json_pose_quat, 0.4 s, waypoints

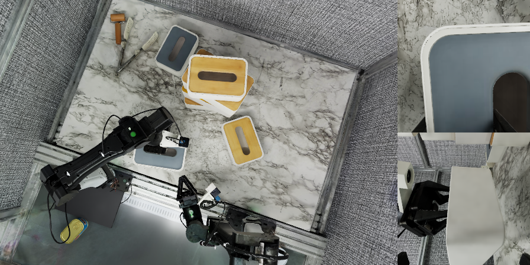R 95 3 163, 83 56 -1, 1 -2 -100, 93. L 205 104 176, 4 -31 -95, -99 -14 1, 50. Camera 167 -29 1199, 10 3 -99, 31 -95 0
{"right": {"position": [0.095, 0.003, 0.163], "rotation": [0.620, -0.629, 0.327, -0.337], "gripper": 0.093}, "left": {"position": [0.205, 0.104, 0.176], "rotation": [0.107, 0.746, -0.646, 0.117], "gripper": 0.050}}

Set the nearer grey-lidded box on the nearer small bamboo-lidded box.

{"right": {"position": [0.095, 0.003, 0.162], "rotation": [0.617, -0.629, 0.329, -0.339], "gripper": 0.094}, "left": {"position": [0.205, 0.102, 0.180], "rotation": [0.115, 0.739, -0.652, 0.124], "gripper": 0.032}}
